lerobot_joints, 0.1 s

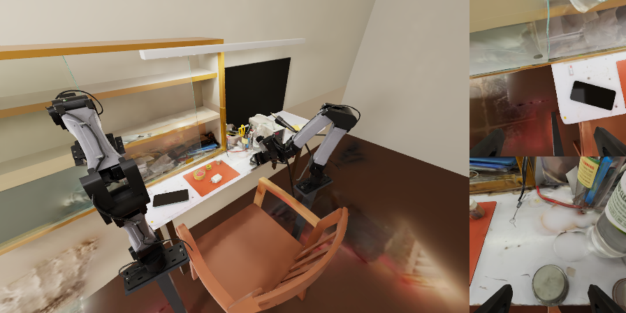R joints 44 78 22 17 27 25, 282 -228 57, 80 15 -58, 14 -99 -6, 77. L joints 12 76 99 -84 6 10, 273 444 307, 48 0 -88, 0 -100 0, 90. Camera -402 326 689, 70 -42 -58, -51 -86 0
{"right_j1.pos": 44.1, "right_j2.pos": 78.3, "right_j3.pos": 22.1, "right_j4.pos": 16.8, "right_j5.pos": 27.4, "right_j6.pos": 24.7, "right_grip.pos": 84, "left_j1.pos": 11.7, "left_j2.pos": 75.9, "left_j3.pos": 98.9, "left_j4.pos": -84.3, "left_j5.pos": 5.9, "left_j6.pos": 10.3, "left_grip.pos": 97}

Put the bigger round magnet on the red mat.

{"right_j1.pos": 44.3, "right_j2.pos": 78.6, "right_j3.pos": 22.4, "right_j4.pos": 16.5, "right_j5.pos": 28.0, "right_j6.pos": 25.0, "right_grip.pos": 83, "left_j1.pos": 11.7, "left_j2.pos": 75.9, "left_j3.pos": 98.9, "left_j4.pos": -84.3, "left_j5.pos": 5.9, "left_j6.pos": 10.3, "left_grip.pos": 98}
